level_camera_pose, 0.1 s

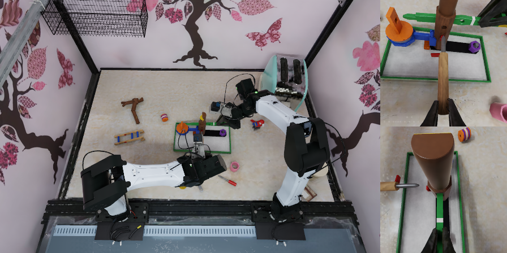R 129 810 471, -63 78 2, 5 2 100, 8. L 49 823 331, 14 69 71, 99 -17 -4, 13. Camera 918, 0 87 49, 100 0 0
R532702368437578502505502600008 L512706333514569571599483496013

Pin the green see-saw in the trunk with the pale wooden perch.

R530703368439579501506502600000 L512706333514569571599483496000
